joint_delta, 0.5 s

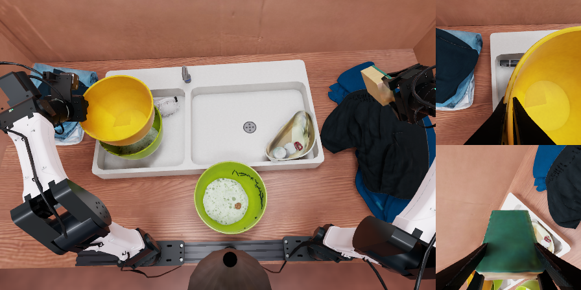R joints -32 86 104 -71 -31 35, 339 -366 369, 72 16 -68, -54 -49 -69, 55. L joints 32 100 90 -47 25 29, 412 422 246, 65 -9 -76, -10 -99 4, 6. Camera 3 19 887, 38 2 -93, -3 -100 -4

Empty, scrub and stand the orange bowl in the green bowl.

R500500500500500500460 L507512437549514510494
